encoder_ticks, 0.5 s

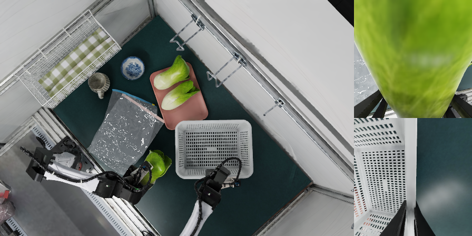R joints 15 116 97 -54 6 57, 444 -207 100, 29 -2 -96, -65 -73 -18, 14. L joints -63 87 65 -41 -16 -64, 205 2 140, 45 -27 -85, 1 -95 31, 84. Camera 420 9 1398, 6 8 -100, 74 -67 -1
2219,3365,3147,1431,2114,2696,14,1332,3036,2791,1587,1862,1322,84

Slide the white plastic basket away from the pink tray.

2212,3313,3072,1455,2108,2696,0,1453,3026,2857,1585,1905,1503,43
